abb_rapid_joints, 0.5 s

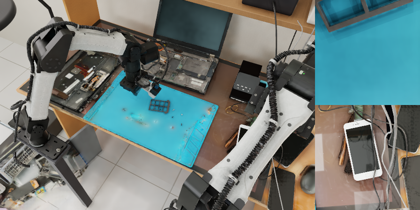R joints -13 77 98 -84 -6 -10, 277 -357 305, 46 0 -89, -2 -100 -1, 94. L joints -28 119 89 -60 0 62, 345 123 42, 1 -1 -100, -100 0 -1, 3. Camera -178 -288 809, 53 31 -79, 51 -86 0
T_ROB_R: MoveAbsJ [-12.8,77.1,97.7,-83.5,-6.0,-10.3], vmax, fine, tool0;
T_ROB_R: g_MoveTo 93.9;
T_ROB_L: MoveAbsJ [-28.4,118.6,88.9,-59.6,0.0,61.7], vmax, fine, tool0;
T_ROB_L: g_MoveTo 2.9;

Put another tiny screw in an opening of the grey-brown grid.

T_ROB_R: g_MoveTo 94.0;
T_ROB_L: MoveAbsJ [-33.3,126.1,102.5,-66.6,0.5,-2.5], vmax, fine, tool0;
T_ROB_L: g_MoveTo 0.0;
